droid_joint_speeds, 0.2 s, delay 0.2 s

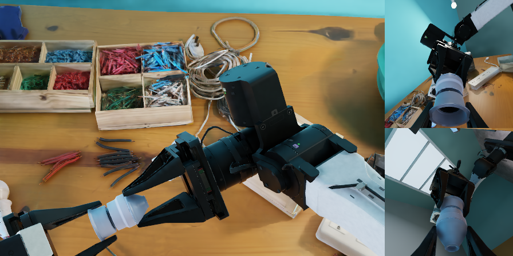R joints 34 105 86 -21 -81 98, 252 63 285, -45 89 -10, -62 -39 -67, 38. L joints -18 50 18 40 45 11, 232 109 272, 46 -88 11, -83 -46 -30, 41. Camera 30 18 792, 55 -3 -84, 1 -100 4

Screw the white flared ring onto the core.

[0.01, 0.00, -0.02, 0.08, 0.00, 0.02, 0.71, 0.01, 0.00, 0.03, -0.04, 0.03, 0.50, 0.59]
